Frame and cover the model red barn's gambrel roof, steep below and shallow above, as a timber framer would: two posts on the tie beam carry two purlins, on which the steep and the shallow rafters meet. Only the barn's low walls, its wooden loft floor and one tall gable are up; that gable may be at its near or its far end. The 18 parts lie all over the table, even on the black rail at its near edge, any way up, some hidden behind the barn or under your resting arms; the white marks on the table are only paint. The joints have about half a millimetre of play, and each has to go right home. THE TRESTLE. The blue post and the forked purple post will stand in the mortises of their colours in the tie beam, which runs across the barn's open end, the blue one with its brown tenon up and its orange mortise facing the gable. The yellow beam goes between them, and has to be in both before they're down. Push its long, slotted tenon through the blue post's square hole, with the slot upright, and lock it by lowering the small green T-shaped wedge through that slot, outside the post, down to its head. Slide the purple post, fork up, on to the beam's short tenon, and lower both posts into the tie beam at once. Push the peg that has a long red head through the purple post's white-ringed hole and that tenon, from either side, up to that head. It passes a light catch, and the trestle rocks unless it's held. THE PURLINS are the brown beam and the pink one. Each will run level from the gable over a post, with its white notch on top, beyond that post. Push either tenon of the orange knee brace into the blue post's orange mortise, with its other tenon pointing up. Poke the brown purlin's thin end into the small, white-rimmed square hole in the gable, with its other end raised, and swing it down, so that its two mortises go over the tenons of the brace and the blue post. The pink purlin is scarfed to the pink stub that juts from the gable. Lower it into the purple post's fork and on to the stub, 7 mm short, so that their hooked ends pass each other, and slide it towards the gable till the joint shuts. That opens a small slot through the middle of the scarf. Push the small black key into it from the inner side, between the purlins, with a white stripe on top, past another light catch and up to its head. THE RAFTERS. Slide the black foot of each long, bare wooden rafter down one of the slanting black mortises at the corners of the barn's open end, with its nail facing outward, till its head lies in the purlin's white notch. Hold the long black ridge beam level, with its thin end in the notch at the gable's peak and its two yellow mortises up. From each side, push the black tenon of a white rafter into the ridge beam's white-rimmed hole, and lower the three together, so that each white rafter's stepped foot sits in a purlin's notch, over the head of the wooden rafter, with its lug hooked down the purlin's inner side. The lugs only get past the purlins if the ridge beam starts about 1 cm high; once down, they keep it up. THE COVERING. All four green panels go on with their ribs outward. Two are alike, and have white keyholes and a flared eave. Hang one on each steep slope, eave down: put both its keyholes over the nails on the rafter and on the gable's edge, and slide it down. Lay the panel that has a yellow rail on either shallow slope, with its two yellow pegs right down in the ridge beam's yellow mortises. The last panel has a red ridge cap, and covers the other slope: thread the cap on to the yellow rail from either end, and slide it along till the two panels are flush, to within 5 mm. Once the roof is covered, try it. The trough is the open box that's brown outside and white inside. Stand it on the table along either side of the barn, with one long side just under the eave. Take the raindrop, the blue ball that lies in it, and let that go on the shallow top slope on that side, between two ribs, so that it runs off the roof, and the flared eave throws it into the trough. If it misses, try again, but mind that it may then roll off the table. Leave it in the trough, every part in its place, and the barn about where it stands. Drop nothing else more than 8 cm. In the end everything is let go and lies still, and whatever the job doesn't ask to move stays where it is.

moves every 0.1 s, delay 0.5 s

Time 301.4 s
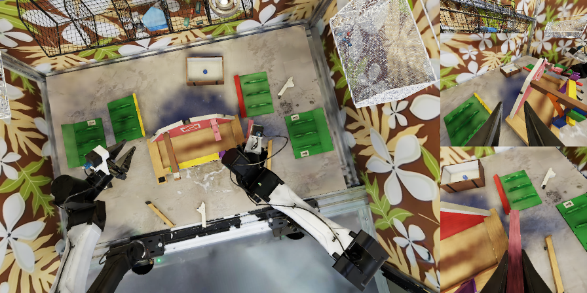C585 R524693273506575566599505485017 L429667265557517581582494444035

R500486485504502499490
R499486483504502499490
R500487483505502499490
R501487484505503499490
